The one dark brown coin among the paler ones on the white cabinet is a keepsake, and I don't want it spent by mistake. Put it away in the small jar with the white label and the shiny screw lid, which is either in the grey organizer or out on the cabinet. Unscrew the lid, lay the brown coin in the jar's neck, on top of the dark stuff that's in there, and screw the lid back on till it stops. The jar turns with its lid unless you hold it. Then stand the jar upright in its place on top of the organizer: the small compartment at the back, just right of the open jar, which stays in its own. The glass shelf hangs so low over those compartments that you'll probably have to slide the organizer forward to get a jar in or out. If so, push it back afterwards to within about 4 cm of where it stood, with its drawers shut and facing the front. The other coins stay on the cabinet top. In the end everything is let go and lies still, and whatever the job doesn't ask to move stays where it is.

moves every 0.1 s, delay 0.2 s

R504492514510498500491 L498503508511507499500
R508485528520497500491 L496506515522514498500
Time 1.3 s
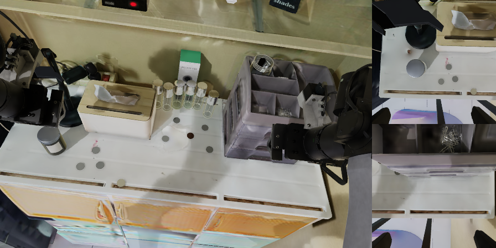C556 R572616314502590544600501494092 L441614326504588548600498496092

R514475542531496499480 L487518512534521498495
R518462550540496498485 L482518511546526499495
R520454552545496497476 L477524507551528501493
R520450552547496496484 L476525508554530503495
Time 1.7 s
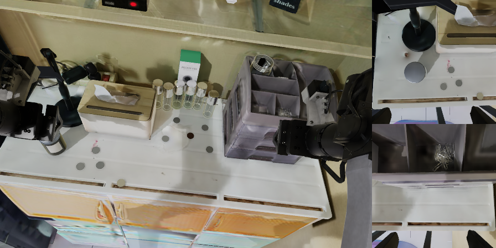C556 R576617321502584554600502494073 L436626324511582556599494490089

R518465551539496496484 L476531510552527503494
R515478550531497497492 L476534509549524502500
R508488543522498497495 L488529513540520502500
R505496537514500497500 L495523515533515502500
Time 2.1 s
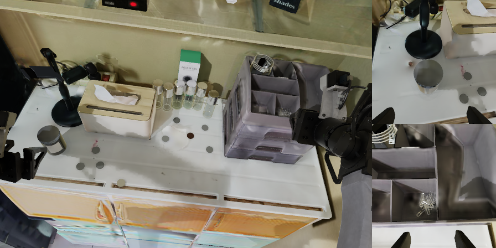C556 R583614334504563578600502494048 L425648321525555580597490477081

R501503528508499499500 L501513514523510504500
R498508522503499500500 L501507512516506505500
R498504514 L500496509511504505500
R499499510 L501492506508504502500
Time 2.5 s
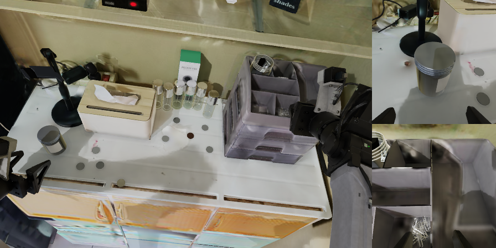C556 R586618343504556583600501495045 L422664324534535588594493467081

R499496506503500500500 L503490505506504501500
R499496506503500500500 L505492503504504499500
R499496506 L506493502504504498500
R499496506 L507494502503504497500
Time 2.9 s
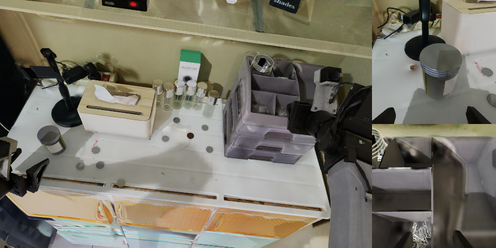C556 R586619344503556583600501495045 L421664325532533589594499467081

R499496506 L507494502503504497500
R499496506 L507494501503504497500
R499496505 L507495501503504497500
R500497503 L507495501503504496500
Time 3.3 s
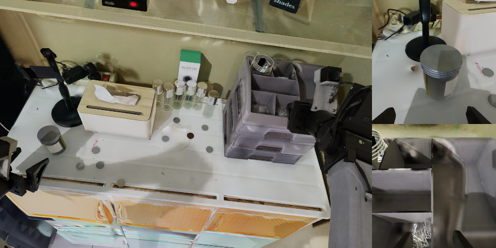C556 R586618345503555584600501495045 L421664325532533589594499467081

R500498501 L507495501503504496500
L507495501502504496500
L507495501502504497500
L507495501502504497500
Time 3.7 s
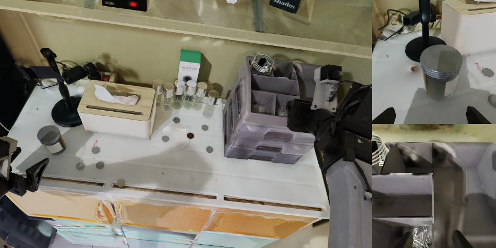C556 R585618345503554584600501495045 L421664325532532589594499466081

R498491496 L507495501502504497500
R497483492502500499500 L507495501502504497500
R497483493502500499460 L507495501502504496500
R497483493502500499460 L506495501502503497500
R497483493502500499476 L504496501502502497500
R497483493 L503497501
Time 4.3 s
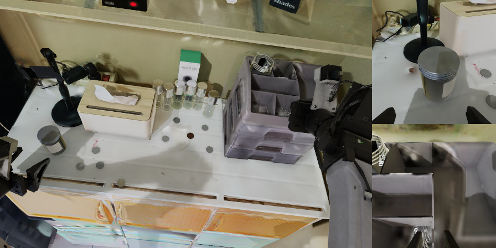C556 R586618345504554584600501495003 L422663325534531589594499465081

R497483493 L502497501
R497483493 L502497500
R495489481501497500498 L510496511504506497500
R493496469499495501498 L518495522507511496500
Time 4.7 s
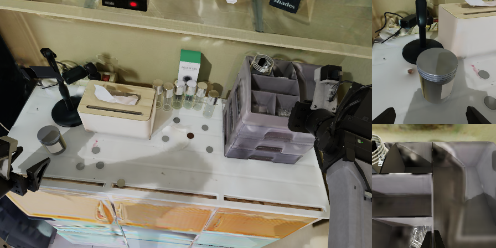C556 R586618345504554584600501495003 L422663325535530589593498464081

R492497458499495501498 L516498533507511498500
R490497451499495501498 L509498539507508502500
R491498450499495501498 L505503535505506503500
R491497453499495500498 L502507532503504504500
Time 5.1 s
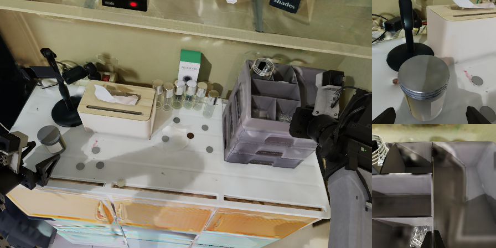C556 R585618338502554584600502496003 L429666332547527584588493453081

R491497455500495500498 L497505523502500504500
R490498456500495500498 L493500515502498504500
R489497457501495500498 L490494510503497504500
R489497457501495501498 L490494508502497503500
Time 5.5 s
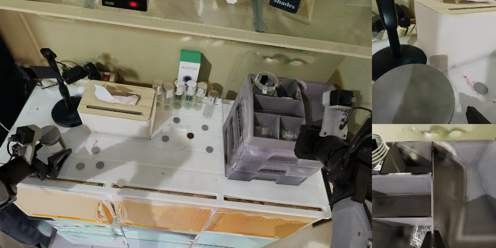C556 R584618326501555584600503496003 L432670338552527581585494448081

R491496460501496500498 L491495508502497503500
R492495463502497500498 L491495507501497503500
R491494475502496500533 L491496507501497503500
R490494485503496500532 L491496507501497502500
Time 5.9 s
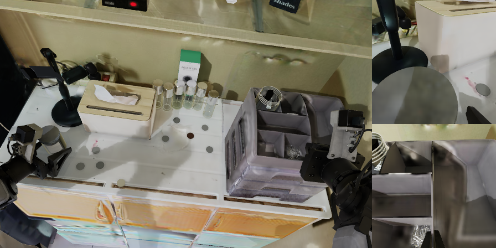C556 R585618314502555583600503495003 L432669338552526582585495448081

R490496493502495500521 L492496506501497502500
R492499495501496501500 L492496506501497502500
R493501495500496501500 L492496506501497502500
R494501495500497501500 L492496506501497502500
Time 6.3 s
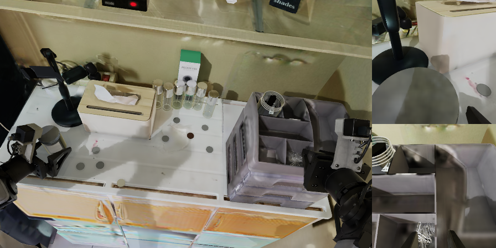C556 R584616312502553585600503496034 L432669338551526582585495448081

R491488488499496502500 L492496506501497503500
R489475481499495503500 L493496506501498502500
R496464481500498500500 L494497505501498502500
R502464484501500498500 L496498503
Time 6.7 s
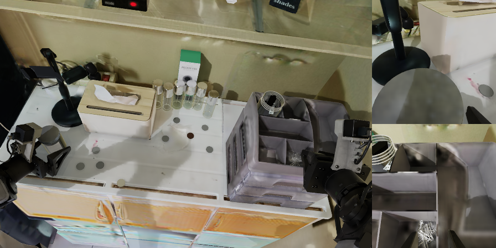C556 R584614310502554584600503496034 L431669339550526582586496449081

R499483489 L497499503
R497497493498498502500 L497499502
R493503496498497503500 L497499502
R494502497499497502500 L498499502
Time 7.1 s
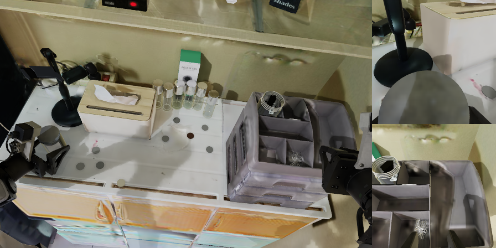C556 R586604307506552585600500493034 L431668339550526583586496450081

R495500497500497502500 L498499502
R495500498500497502500 L498499502
R495500498500497501500 L498499502
R495500498500497501500 L498499502
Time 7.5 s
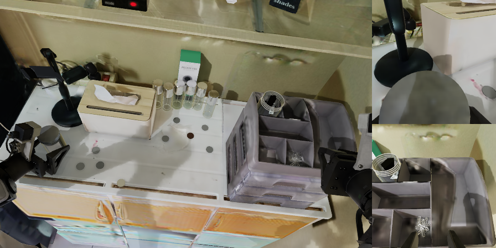C556 R585605306506553585600501493034 L430668340549526583586496450081

R495500498500497501500 L498499502
R495500498500497501500 L499499501
R495500498500497501500
R495500498500497501500
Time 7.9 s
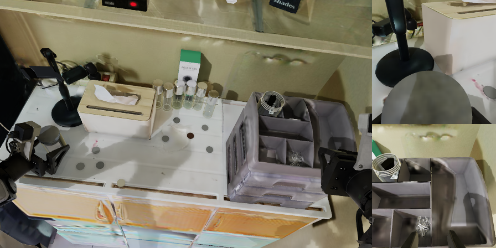C556 R585605306506553585600501493034 L430668340549527583587497450081

R496500498
R497499498
R498499499
hold
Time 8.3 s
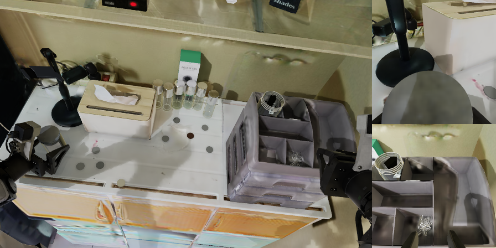C556 R585605306504553585600501495034 L430668340549527583587497450081

hold
hold
hold
hold
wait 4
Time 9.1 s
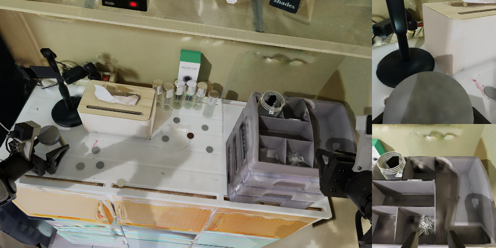C556 R584605306503553585600502496034 L430668340549527583587497450081

hold
hold
L500498496501501500483
L500496492501502499483
L500496493501502499460
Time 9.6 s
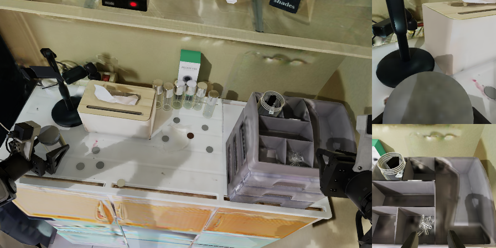C556 R584605306503552585600501496034 L430668340549527583587497450077

L502496493501503499460
L502496494501503499460
L502496494501503499460
L502496494501503499460
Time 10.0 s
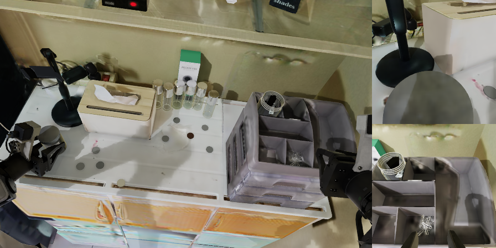C556 R584605306503552585600501496034 L430668340549527583587497450049

R492501503501501500500 L510483490501504498490
R483503506502502499500 L518470486500506498490
R464503510504499499500 L543470478501514497490
R451503512507498499500 L565479471500522496490
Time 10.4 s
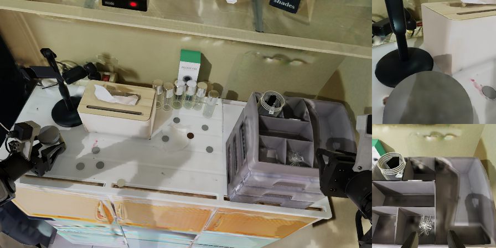C556 R583605306502552585600502497034 L430667339549527583586496450049

R444501514509497500500 L585495469498530495490
R443499517511498501500 L593506465496533495490
R443498519511498503500 L590508468496531496490
R442497520512498504500 L585506472498529498490
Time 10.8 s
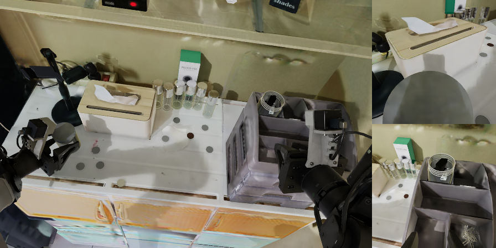C556 R557607310485549586599500517034 L451658334567525569572500430049

R442505520511498505506 L580506474499527499490
R440513520510497505506 L574507477499526499490
R441522516509496505511 L552513483500518499490
R441526512509494506508 L532521489500511499490
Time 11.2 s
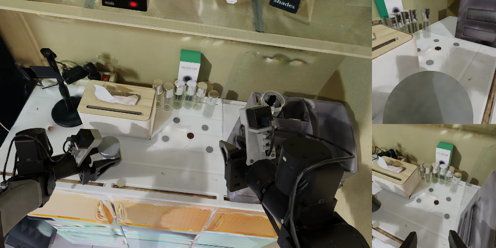C556 R532611312467545583593500537039 L480658326587525542543500410049

R443532507508493506515 L513525494499504500490
R444533503508491507511 L503524495
R445532499508490509515 L500518498500500500490
R444532498507488510510 L499515499498499500490
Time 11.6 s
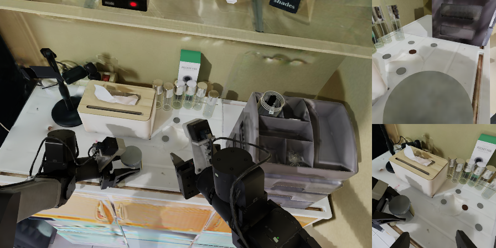C556 R513626312455546577586499551054 L488664324591526533534498406049

R454531503507491508505 L499511498
R462528508507494507500 L499507497
R476526511505497505500 L500506495
R484526510502498502500 L500506495
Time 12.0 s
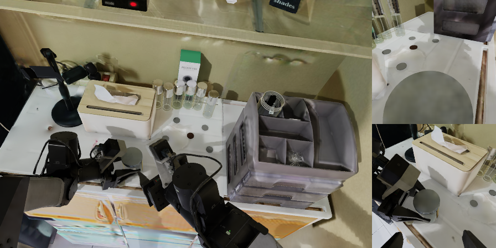C556 R497644311445547569578500563066 L488667325591526534535498406049

R491513507502499502500 L500506494
R495503504503500503500 L500507494
R498497502504501504500 L500507494
R499497501504501503500 L500506494
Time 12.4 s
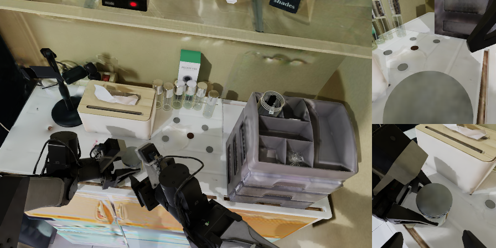C556 R493652313443548566576500565066 L488667325590526534535499406049

R500500501503501502500 L500506494
R501501500503501502500 L500506494
R501501500503501502500 L500506494
R501502500503501501500 L500506494
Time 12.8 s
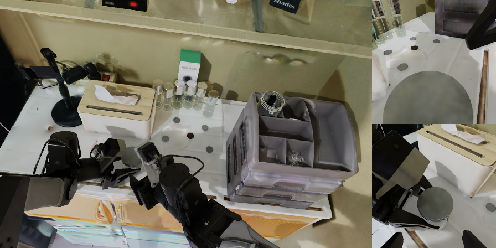C556 R492650313442547567576501565066 L488667325590526534535499406049

R501502500502501501500 L500506494
R501502500502501501500 L500506494
R501501500502501501500 L500505495
R501502500502502501500 L500503496
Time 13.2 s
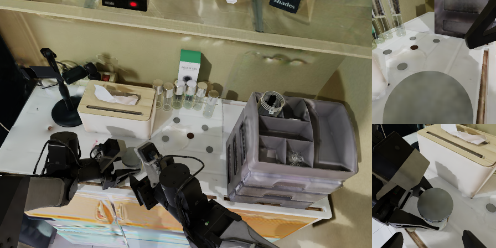C556 R492650313442546567576501565066 L488668324590526534535498406049

R501501500502502501500 L500501498
R502502501502502501500
R502502501502502501500
R497504511505504503500
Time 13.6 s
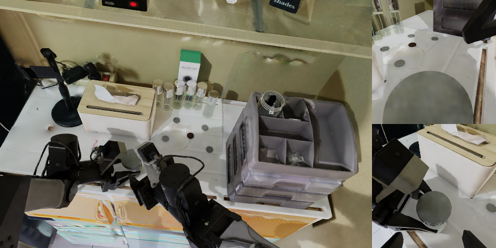C556 R492650313442546567576501565066 L488668324590527533535497407049

R491507520507505504500
R482506524507501505500
R475499524508496506500
R479498521505493504500
R482504516501490501500
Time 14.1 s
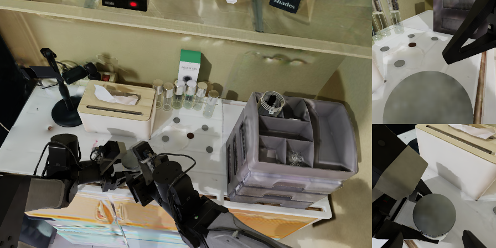C556 R488656318442546567576500565066 L488668324590527534536497407049

R488506507500491500500
R492505501501494500500
R494503497501496500500
R496502498
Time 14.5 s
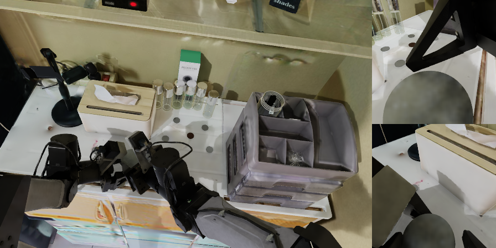C556 R485657324438545564572501569066 L488668324590527534536497407049

R496503498
R496503498
R496503498
R497503498
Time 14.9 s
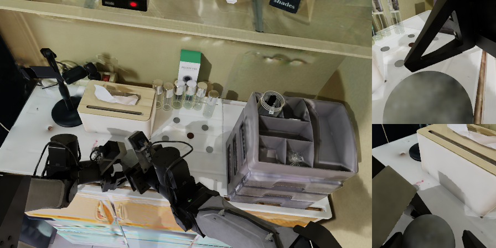C556 R485657324437545563571500570066 L488668324590527534536497407049

R496503498
R497503498
R497503498
R497503498
R497503498
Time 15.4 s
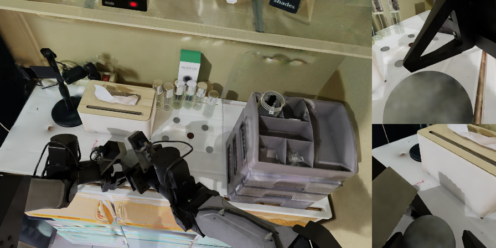C556 R485657324437545563571500571066 L488668324590527534536497407049

R495508492500497500500
R493513487499496500500
R495513487499496499500
R496514487498497499500
R498515487498497498460
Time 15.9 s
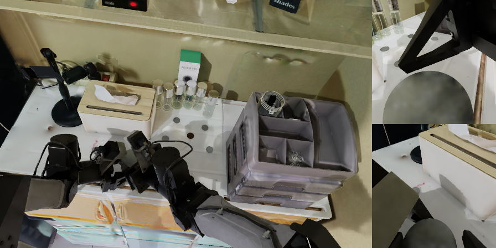C556 R484656324435542563570500571066 L488668324591526533535497406049

R498515487497497498460
R500513489498498498460
R500513489497498498460
R500513489497498498460
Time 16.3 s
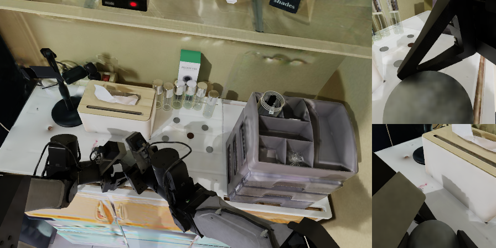C556 R483656323435542563569500572053 L488668323591526533535497406049

R498511487497490497490 L500499498500504500490
R496508485497482497490 L500498495500507499490
R495510482496471497490 L501498494499509498490
R494511478496463497490 L502498493499511498490
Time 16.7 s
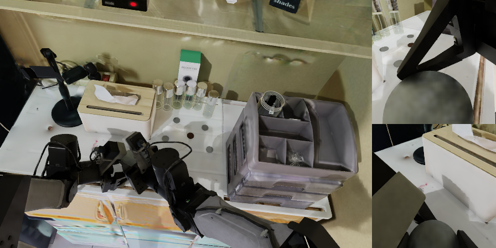C556 R483656323433542561567501574053 L488668323591526532534496406049

R495512475496457498490 L502497494500511498490
R498513472495455498490 L502497493500511498490
R500513471494456499490 L502497492500510498490
R502513471493457499490 L503496492500510497490
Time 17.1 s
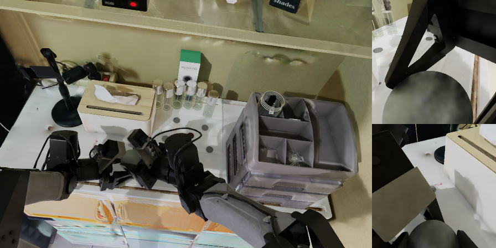C556 R483656323418543539544502590053 L488668323593526526528495404049

R504511472492461500490 L503496492500510497490
R505510473492465500490 L502495493500510497490
R507509474492470500490 L502494493500510497490
R507507475491473500490 L503494492500510497490
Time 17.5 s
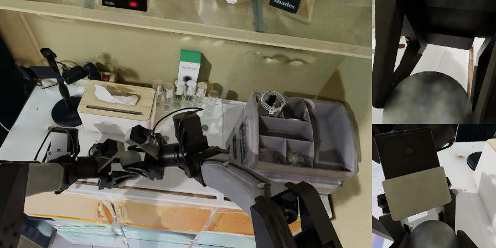C556 R482656321409542501502503600053 L488668322595526519521495402049

R508505476491476500490 L503493493500509496490
R508503477491478500490 L502492493500509496490
R507503480489482499490 L501491495500508495490
R506501483488485498490 L502490496500508495490
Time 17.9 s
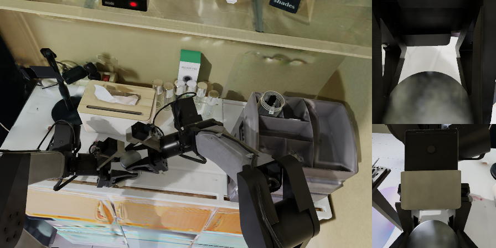C556 R483656321411540481480503598053 L488668322596526513515495401049

R505490485491490498490 L502495498501505498490
R504479488495494499490 L502499500503503502490
R505476487496501500490 L502499500503502502490
R505477487495505500490 L502499500502502501490
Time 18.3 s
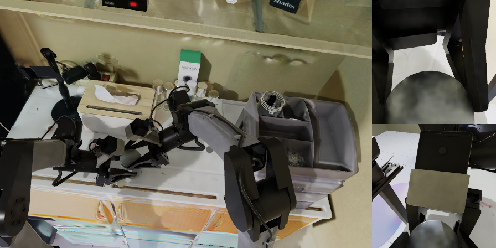C556 R483654321414540468467504594053 L488668323596525508510495401049

R513483479497515498490
R521485474499522496490
R528487462499530496490
R528488460500535496490
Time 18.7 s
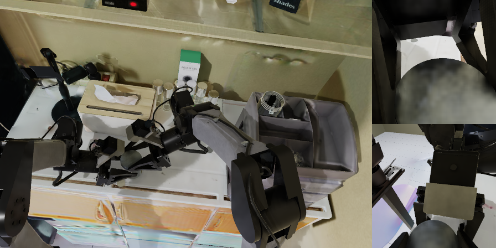C556 R486652314412540474475507596053 L488668323596525508509496401049

R531493459499537496490
R531494463499537496490
R523488476502530499490
R518485486504523501490
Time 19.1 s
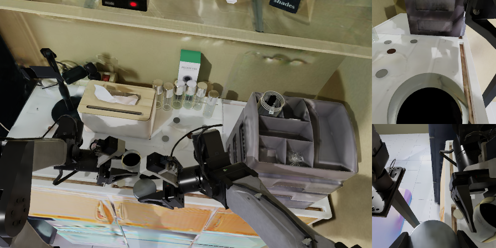C556 R496650296410544502505505600053 L488668323596525507508498400049

R511490499502516500490
R508500502499511499490
R505507503497507498490
R504508501497506499490
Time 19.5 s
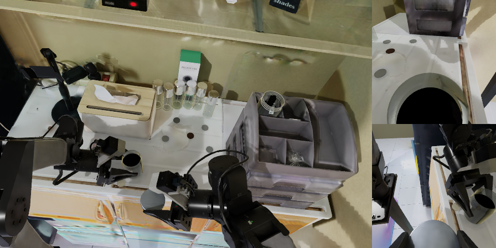C556 R499644292411542518520500598053 L488668323596526507508497400049

R504507500498505499490
R503507500498504499490
R503505500499504499490
R503505500499504499490
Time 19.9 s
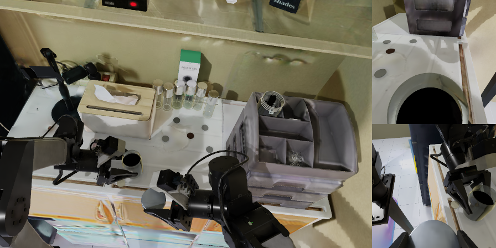C556 R499645292412543519522501598053 L488668323596526507508497400049

R503505500499504499490
R503505500499504499490
R503505500499504499490
R502503500
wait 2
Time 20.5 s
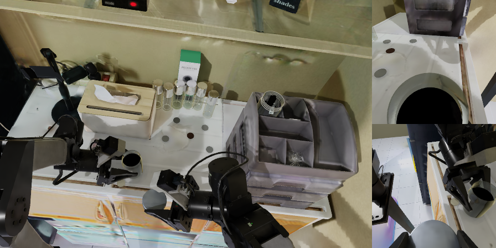C556 R500646292413544521524503597053 L488668323596526507508497400049

hold
hold
hold
hold
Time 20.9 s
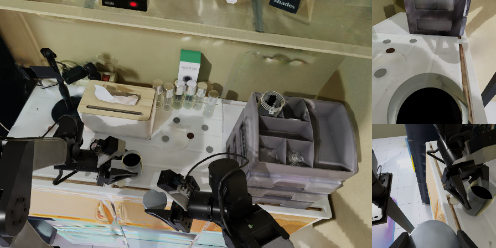C556 R500646292413544522525502597053 L488668323596526507508497400049

hold
hold
hold
L500500500500500500532
L500500500500500500532
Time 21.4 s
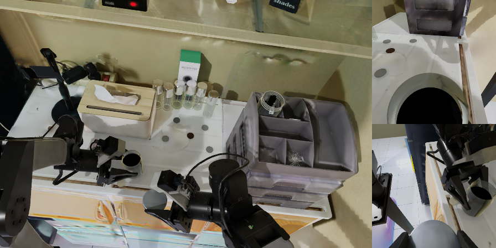C556 R500646292413544522525502597053 L488668323596526507508497400049

L500500500500500500528
hold
hold
hold
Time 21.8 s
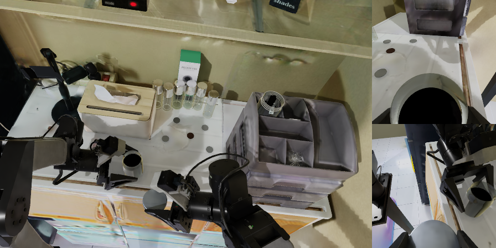C556 R500646292413544522525502597053 L488668323596526507508497400079

L498493500496494507500
L496486500493488513500
L493466503492480520500
L489452506492474524500
L496451519492466523495
L503455531492460521495
